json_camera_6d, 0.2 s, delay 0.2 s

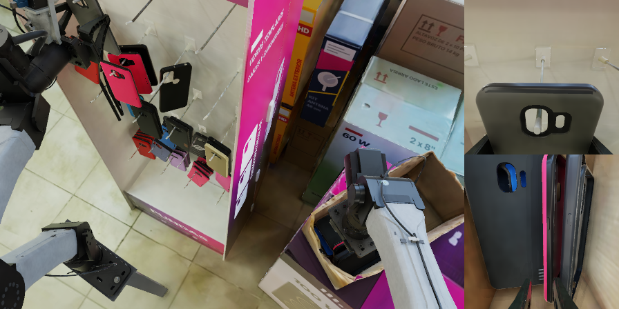R 244 169 718, 13 45 88, 45 77 -46, 22. L -263 -254 628, 43 -81 39, 90 39 -19, 77. Camera 809, 0 -44 -90
{"right": {"position": [0.244, 0.169, 0.718], "rotation": [0.883, -0.459, 0.100, 0.451, 0.767, -0.456], "gripper": 0.022}, "left": {"position": [-0.263, -0.254, 0.628], "rotation": [-0.006, -0.433, -0.901, 0.901, 0.389, -0.192], "gripper": 0.077}}

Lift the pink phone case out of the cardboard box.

{"right": {"position": [0.244, 0.177, 0.731], "rotation": [0.883, -0.451, 0.126, 0.451, 0.746, -0.490], "gripper": 0.021}, "left": {"position": [-0.255, -0.267, 0.641], "rotation": [0.005, -0.454, -0.891, 0.901, 0.388, -0.193], "gripper": 0.061}}
